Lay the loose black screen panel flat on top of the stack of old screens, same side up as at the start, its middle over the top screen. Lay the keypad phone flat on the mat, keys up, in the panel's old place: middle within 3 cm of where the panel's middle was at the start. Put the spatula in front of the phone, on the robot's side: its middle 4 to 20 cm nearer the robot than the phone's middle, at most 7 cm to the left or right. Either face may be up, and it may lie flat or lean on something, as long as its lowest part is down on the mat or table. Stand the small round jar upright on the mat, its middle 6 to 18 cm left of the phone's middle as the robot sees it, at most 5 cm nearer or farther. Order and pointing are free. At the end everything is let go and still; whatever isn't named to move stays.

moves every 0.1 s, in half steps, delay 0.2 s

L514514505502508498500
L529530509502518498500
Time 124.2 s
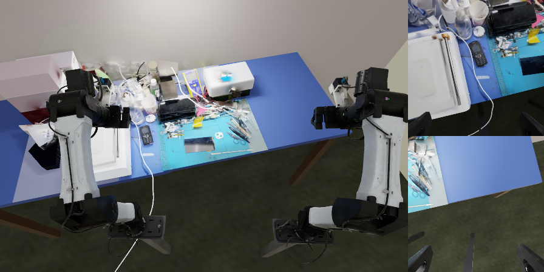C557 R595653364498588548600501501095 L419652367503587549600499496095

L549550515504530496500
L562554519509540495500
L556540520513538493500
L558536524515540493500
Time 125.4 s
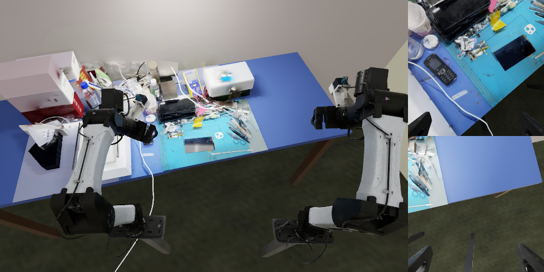C557 R595653364498588548600501501095 L439676374530584545588495453095

L560546522511542491500
L564546525513544491500
L560540518511540491500
L562546519511542491500
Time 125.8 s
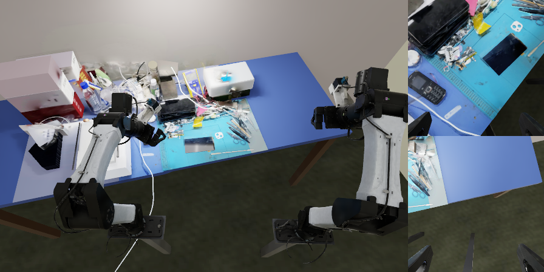C557 R595653364498588548600501501095 L447684377540581542578494438095

L564550521511544489500
L559544516511540491500
L563550517509544491500
L565548515511546489500
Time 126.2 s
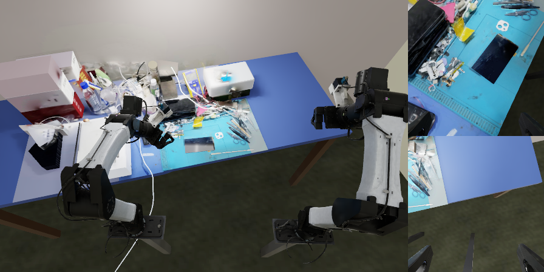C557 R595653364498588548600501501095 L455692380549579536565495424095

L561544514511542489500
L563548513509542489500
L567548511511544489500
L563544511509540489500
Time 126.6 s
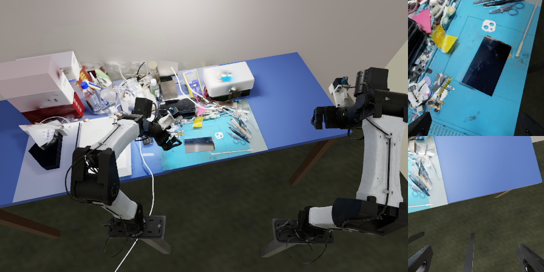C557 R595653364498588548600501501095 L464701383557577528549496413095

L559538512509538489500
L553524514509534489500
L550514517511532489500
L547508513509530489500
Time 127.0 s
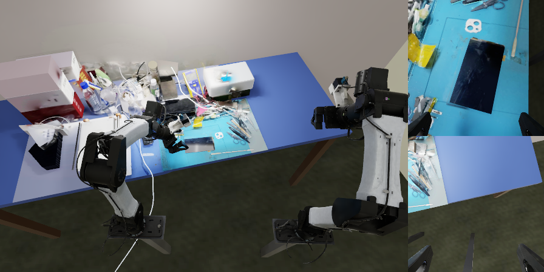C557 R595653364498588548600501501095 L472710384563576519533496406095

L539506508507526489500
L530502503505518490500
L526500501503516490500
L526500501501514492500
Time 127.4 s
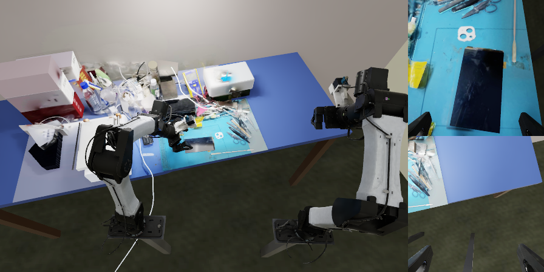C557 R595653364498588548600501501095 L477714387566574514522499402095

L528502503501516492500
L528506501501516492500
L526506499499516492500
L523504496499514492500
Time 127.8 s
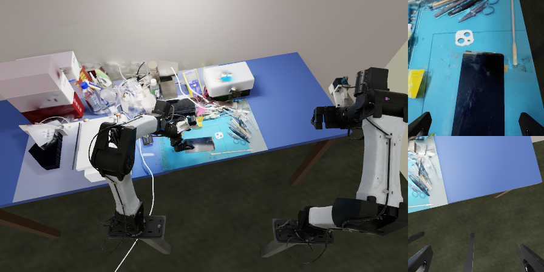C557 R595653364498588548600501501095 L479715388567573513518501402095

L519498496499510492500
L515496493499508492500
L513494493497506494500
L513496493497506494500
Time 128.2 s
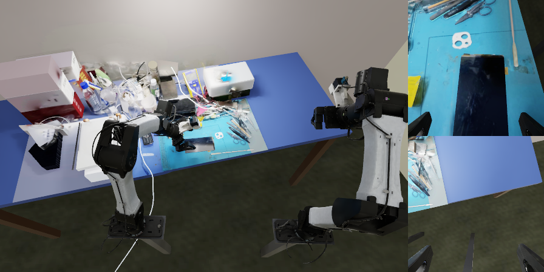C557 R595653364498588548600501501095 L481716388568572510514501401095

L511496493497506494500
L509498493497506494500
L505500492496504496500
L503500494
